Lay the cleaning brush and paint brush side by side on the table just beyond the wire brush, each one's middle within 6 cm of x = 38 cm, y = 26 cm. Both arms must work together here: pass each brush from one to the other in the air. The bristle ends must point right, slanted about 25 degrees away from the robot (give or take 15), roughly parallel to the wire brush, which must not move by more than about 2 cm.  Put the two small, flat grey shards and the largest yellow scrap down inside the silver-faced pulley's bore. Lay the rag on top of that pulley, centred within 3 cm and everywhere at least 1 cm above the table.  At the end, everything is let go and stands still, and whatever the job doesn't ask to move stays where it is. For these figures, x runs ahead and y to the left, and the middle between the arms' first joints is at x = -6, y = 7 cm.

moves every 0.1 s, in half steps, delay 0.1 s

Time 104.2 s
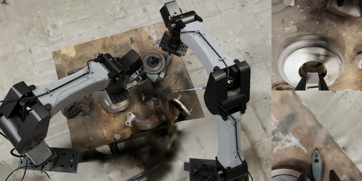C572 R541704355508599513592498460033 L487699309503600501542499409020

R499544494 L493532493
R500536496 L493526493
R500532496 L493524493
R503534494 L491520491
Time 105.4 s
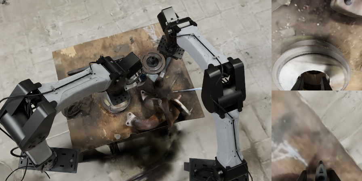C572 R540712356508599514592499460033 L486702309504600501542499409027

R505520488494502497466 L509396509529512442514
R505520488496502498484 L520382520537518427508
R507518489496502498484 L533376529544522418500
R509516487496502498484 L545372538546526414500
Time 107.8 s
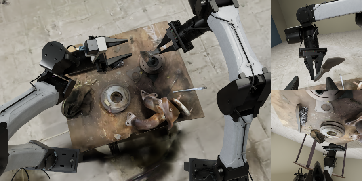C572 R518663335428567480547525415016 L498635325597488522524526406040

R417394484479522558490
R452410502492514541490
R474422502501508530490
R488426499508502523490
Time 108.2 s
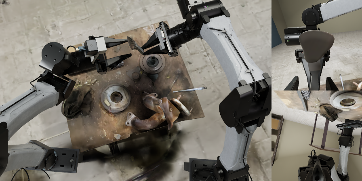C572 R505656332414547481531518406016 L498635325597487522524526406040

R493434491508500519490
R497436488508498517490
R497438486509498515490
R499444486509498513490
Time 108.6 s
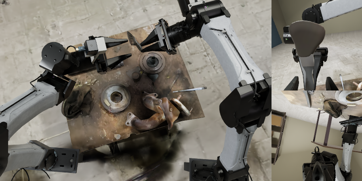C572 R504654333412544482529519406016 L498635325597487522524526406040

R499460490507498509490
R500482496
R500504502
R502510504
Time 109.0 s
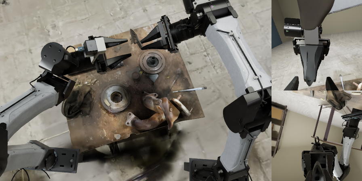C572 R504646331410540483529525407016 L498634325597487522524526407040

R502510504
R502510504
R502510504
R502510504
R502510504
R500510504
R500510504
R500508504
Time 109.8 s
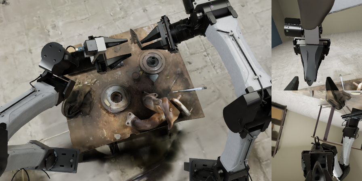C572 R504647331410540483529524407016 L498634325597487522525526407040

R500506504
R502502502
R502500502
hold
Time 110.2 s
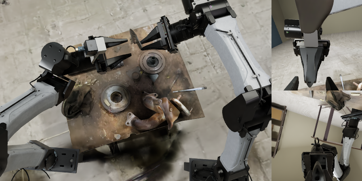C572 R504648331410541482529524407016 L498634325597487522525526407040

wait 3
L504498502
L508498503
L523494510
L539488516
L547484518500500502500
L546486524
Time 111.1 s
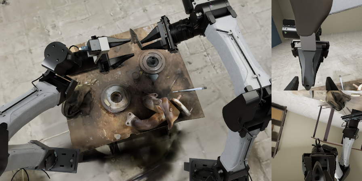C572 R504648331410541483529524407016 L501634325597487522524525406040

L532492523
L522500520
L515502515
L511500513
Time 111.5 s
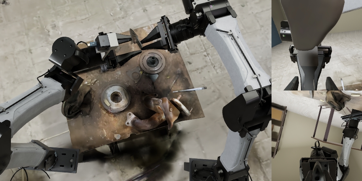C572 R504648331410541483529524407016 L505633327597488522525525406040

L509496511
L507494511
L507494511502500498460
L509494511502500498460
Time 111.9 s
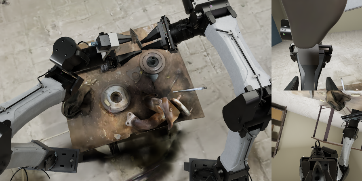C572 R504648331410541483529524407016 L505633327597489523526524406029

L507496507502500500481
L506496501502502500483
R494500497 L502496498502502500483
R496500498 L502498498502502500483
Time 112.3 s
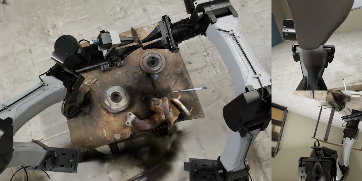C572 R505647332410541483528524407016 L506633329596489524526525407017

L502498498
hold
R506498501498500500525 L494500497
R512494501498500500525 L488504497
R542490502499502494521 L470516497495500510490
R566492500497502488500 L450530495492498519490
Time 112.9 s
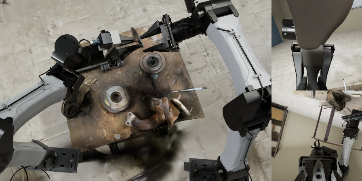C572 R505646332410541483529525407039 L506633328597489523525525407017

R603514495494508473500 L425552503482494541490
R624542487494512459500 L409568504474490560490
R633578468489512445500 L405592509465490575490
R637594452492512439500 L400614513458490585490
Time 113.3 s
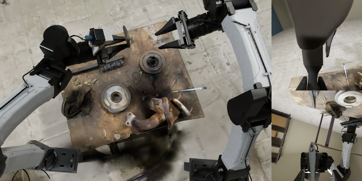C572 R519648334415551488526522406040 L496637332596508528526525407017

R638598442496512435491 L394642512449490592490
R636596442502512434491 L388664512445488595490
R631604454506510432495 L386676512441486599490
R626616461506510432500 L385670505443486599490
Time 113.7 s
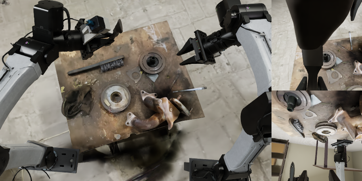C572 R539665326432573489523507403032 L484649341582548531524520405017

R622628467506512430500 L385656505447486598490
R617632471506514430500 L383642507449486596490
R606622480508516432500 L383638507451484596490
R595610491510516433500 L385634507453484596490
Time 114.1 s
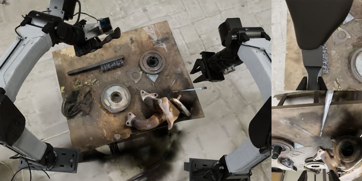C572 R555687318457590488521497402032 L471672348549585520524509403017

R576578501511514445500 L394626498453484596490
R558552505512512457500 L402616493455484594490
R539522510511508471500 L421586483460484581490
R524506502508506481500 L430560475466484567490
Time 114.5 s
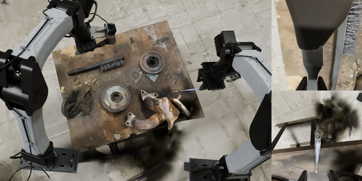C572 R564701317478597492515495401032 L460693354507600505527503404017

R516498497503504486500 L443528469476486546490
R513496491501504490500 L455508468483488531490
R511496489499502492500 L465498465486492519490
R509496487499502494500 L475498470487494513490
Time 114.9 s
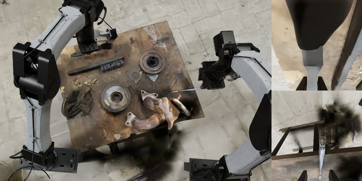C572 R566702319483598495513497401032 L455699354487599497530501405017

R507496487 L480500472489494509490
R505496490 L482500474489494507490
R503496494 L484502476489494507490
R500498496 L488502481491496505490
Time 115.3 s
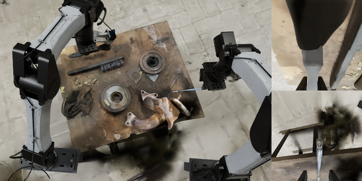C572 R567701318485599495512497401032 L453699353484599495532500405017

R501500494 L493504487494498503490
L497504494
L498504498
L498504500
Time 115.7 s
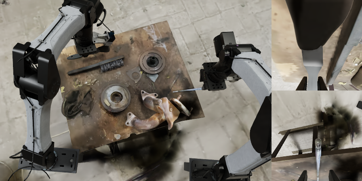C572 R567701317485599495512496401032 L452698351482598492533498406017

L500504500
L502504500
L502504500
hold
hold
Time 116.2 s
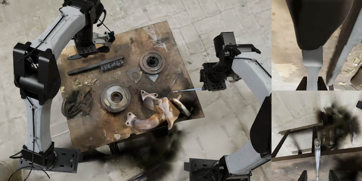C572 R567701317485599494512496401032 L452699350482598491533498406017

hold
R500502502 L500504500
R502506502 L500506500
R508520503 L496520500502500496490
R512534503 L494534497505500492490
R512542505 L494542499505502490490
R515546509 L495534510509500489490
R511544511 L502514520515500487490
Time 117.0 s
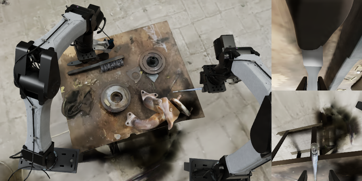C572 R568704316485599494512496401032 L450707347481597487533494406017

R507542511 L506506521515502487490
R503538508 L508498519513502489490
R501536508 L508500519511502489490
R501534506 L508500517509500491490
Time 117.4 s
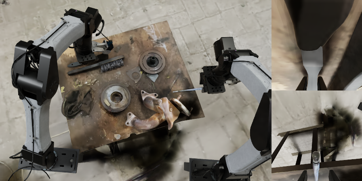C572 R568708317485599496512498401032 L450710348483598490533496406017

R502534504 L507502513507500493490
R502532504 L505502511507500493490
R500528502 L505502511507500493490
R500524502 L505500511507500493490
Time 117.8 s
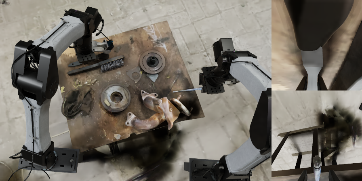C572 R568709317485599496512498401032 L450710348484598491533497406017

R502522502 L505500511507500495490
R502522502 L505500511507500495514
R500522502 L505500511507500495511
R500518502 L505490509505500494509
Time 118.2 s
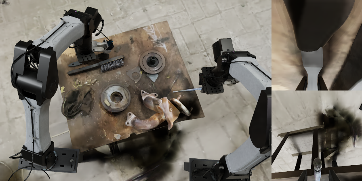C572 R568710317485599496512497401032 L450711348485598491533497406022

R500510502 L505480509504500496500
R500502502502500500468 L507458509503500494500
R500500502502500500468 L511436509503498492500
R500496500500500500487 L524404500496490482500
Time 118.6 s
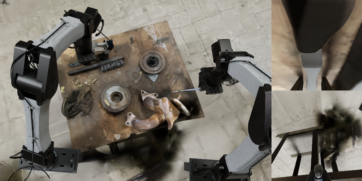C572 R568712317485599495513497401010 L451709349486599492533497406027

R500490498500500500491 L535382487488482473500
R496468500504498502490 L560370459476472460500
R492446501506496503490 L580368433466462451500
R469416507517488508490 L607374407459458442500
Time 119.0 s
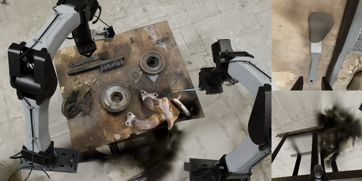C572 R568712316485599494513496401010 L459694351504599489540488409027

R446388519529478513490 L624380395456454438500
R411374530542470520490 L638378392454452435500
R380376535546464524490 L652374396454452435500
R358388537548462526490 L648378401452452435500
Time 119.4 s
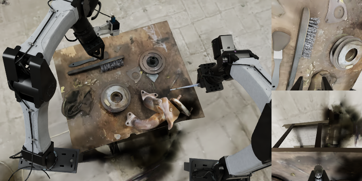C572 R561700318480598504523509403010 L473683341531592477550463422027

R347398544550462527490 L639388406450454437500
R343400552554464529490 L609404430459458446500
R340396558555466531490 L587416454468466453500
R344392560557468533490 L556434477481476466500
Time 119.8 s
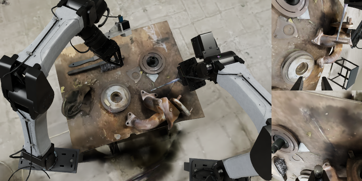C572 R539690321467593516541529414010 L491671328559574468551435443027

R346386562559468534490 L537448489490486475500
R372394557553474531490 L523460492495492486500
R393404550548476528490 L515466491497496490500
R430426540536484523490 L511466489499498492500
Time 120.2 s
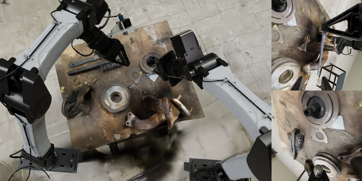C572 R518681326453584528550551430010 L496668327567567469549428451027

R455442532527490517490 L509468489499498492500
R470454525521494512490 L507472491501500494500
R474460520517496510490 L505480492
R476462518515496509490 L503492494
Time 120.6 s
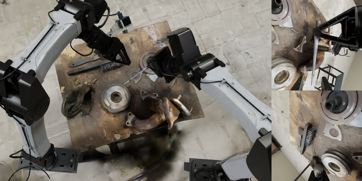C572 R513677329448579532549559436010 L497664327570565470547426452027

R478464516513496509490
R480464516513496509490
R483466514511496507490
R487472511510498505490
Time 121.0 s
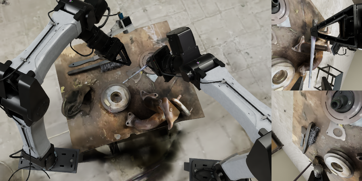C572 R512675330446577534549562438010 L497664326570564470547426452027

R491482505506498503490
R498494500
hold
hold
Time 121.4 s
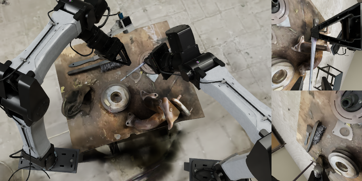C572 R510673331444575536548564441010 L497663326570564470547426452027

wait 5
L504506500
L506508499
L521520494502502498500
L533534491502502496500
L539544488500502496500
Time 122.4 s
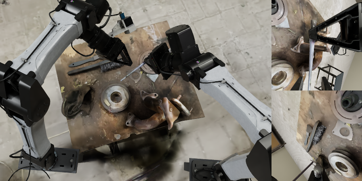C572 R510673331444575536549564441010 L499664325570564469546426451027

L541542488502502496500
L532526497503498494500
L522518500503498494500
L512510503
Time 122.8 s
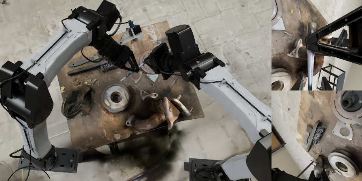C572 R510673331444575536549564441010 L504670323569564468544426449027

L506504503
L502504500
hold
L500504498496496498472
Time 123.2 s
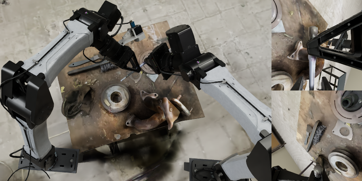C572 R510673331444575536549564441010 L505670323570564468544427448027

L500504496496496500472
L500500498498498500490
R498498504 L500498498500498500492
R498498504 L498498500500498500492
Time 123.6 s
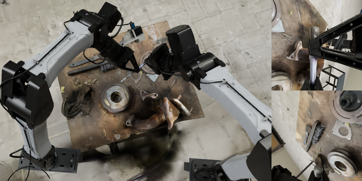C572 R510673331444575535549564441010 L505671323570563468544426449008

R498498504 L500498500500498500492
R498498504
R500498504
R502494502502502502526 L498500502
R504492500502502502527 L496502502
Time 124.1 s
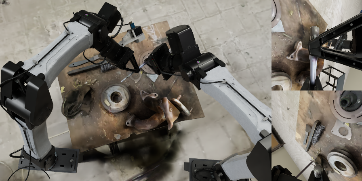C572 R510673331444575535549564441012 L505671323571563468544426450008

R513478487502498500521 L485514511504502502492
R523468472500492496500 L472528520508504503492
R522470440499474486500 L444544539519512512492
R518476415500458474500 L418562557530518521492
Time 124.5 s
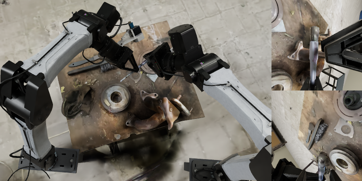C572 R511668329443574536550566444035 L504672324571564470544426449008

R499504385501438462500 L393572576541526532492
R482532364500426452500 L375578589547532538492
R464562348501416446507 L361574596550538545492
R461580352501414442507 L353570595550540547492
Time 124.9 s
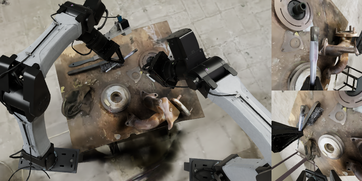C572 R509665315445580524571560464036 L489678336562576479548442434008

R464590366505416442500 L351574593550542549492
R465602378506418440500 L351578591550542549492
R462618390506420438500 L366588584548542549492
R461624400508420438500 L382596582546540546492
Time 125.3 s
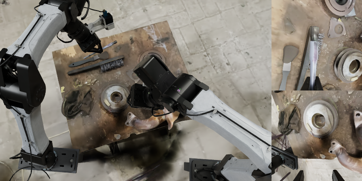C572 R497676290461592504592539509041 L466686351542591495545475414008

R462622412510420439500 L414590558537534540492
R463620422509420441500 L440578543527528533492
R469610439509424443500 L463554533518520524492
R480604452509428445500 L474534526512514517492
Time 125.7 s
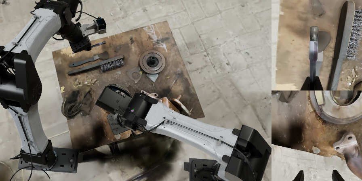C572 R487690278480598498588519544041 L458694356530595504538492408008

R503580470508446455500 L480526518507510513492
R520558484505462462500 L483526510501508510492
R535538491503478470500 L484526505499506510492
R535528495500488476500 L484526503497506510492
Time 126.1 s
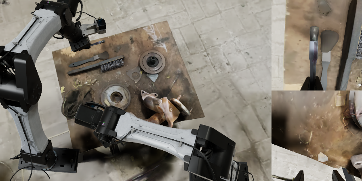C572 R482699273494600500575504566041 L456695358527596507535497406008

R535528495498492480500 L486526503497504508492
R535530495498496480500 L490522501497502506492
R533530495496496480500 L494510501
R533530493496496480500
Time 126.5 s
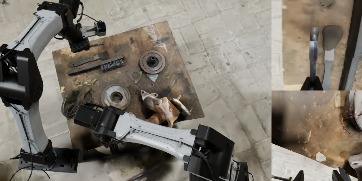C572 R482699273495600501573502569041 L455698358524597506533498406008

R529526495495498484500
R520516496497498488500
R510506497499500494500
R506504499
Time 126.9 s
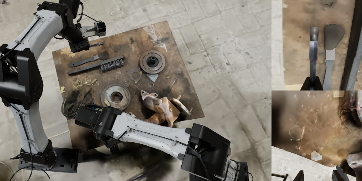C572 R485702273502600500572498570041 L455699358523597506533498405008

hold
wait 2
R498504500 L500502500
R498508498 L500504500
R498522496 L498518500500496496492
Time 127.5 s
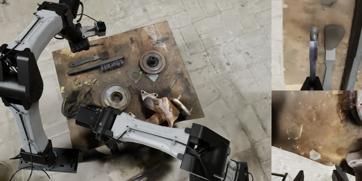C572 R486702273504600500572498570041 L455699359523597506533498405008

R497536494 L494532497500494496492
R499548494 L494542497501492494492
R496550496 L496540504503492494492
R494540495 L503530508505494492492
